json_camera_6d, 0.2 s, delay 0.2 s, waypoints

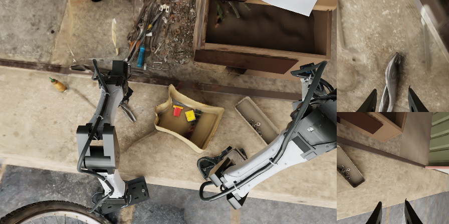R 406 -20 605, 56 -21 80, 77 -20 -60, 30. L -215 -57 974, -22 13 97, 66 -71 24, 42. Camera 972, 0 -28 -96
{"right": {"position": [0.406, -0.020, 0.605], "rotation": [-0.289, -0.956, -0.054, 0.774, -0.200, -0.601], "gripper": 0.030}, "left": {"position": [-0.215, -0.057, 0.974], "rotation": [-0.719, -0.691, -0.069, 0.660, -0.711, 0.242], "gripper": 0.042}}

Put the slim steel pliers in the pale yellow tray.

{"right": {"position": [0.406, -0.020, 0.605], "rotation": [-0.293, -0.955, -0.044, 0.777, -0.211, -0.594], "gripper": 0.030}, "left": {"position": [-0.209, -0.051, 0.978], "rotation": [-0.727, -0.686, -0.044, 0.661, -0.715, 0.229], "gripper": 0.043}}
